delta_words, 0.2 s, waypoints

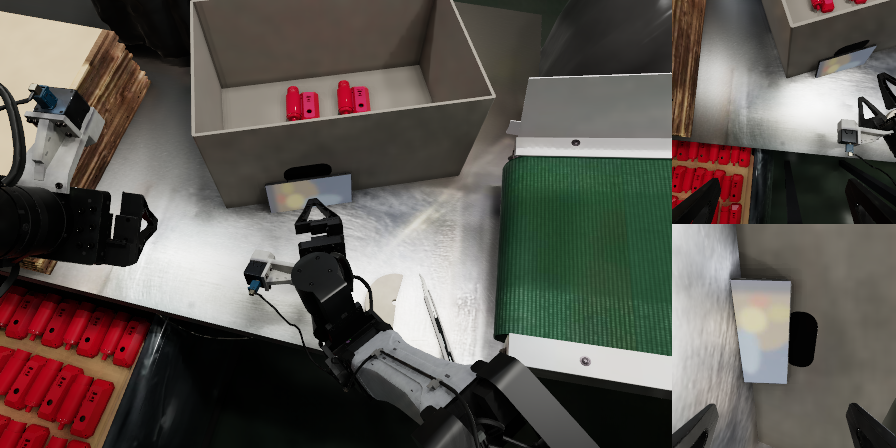R -30 604 304, -16 32 93, -6 -95 31, 94. L -246 398 210, 7 88 48, 99 0 -15, 94. Camera 702, 0 89 46, 100 0 0

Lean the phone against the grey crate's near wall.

R right 1 down 1 near 1 tipaway 0 open 1 L right 0 tipaway 0 open 1
